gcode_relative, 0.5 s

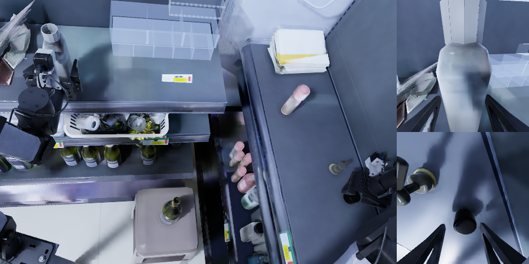R 399 -547 37, 4 0 -100, -17 -99 0, 64. L 433 360 169, 96 27 1, 27 -96 0, 76. Camera 4 0 828, 48 -4 -88, 25 -95 18

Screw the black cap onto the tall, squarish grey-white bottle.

T1 G91 G1 X0.5 Y-1.5 Z0.0 A0.0 B-0.2 C0.0 S1.8
T2 G91 G1 X0.0 Y1.0 Z0.0 A0.0 B0.4 C-0.2 S15.7
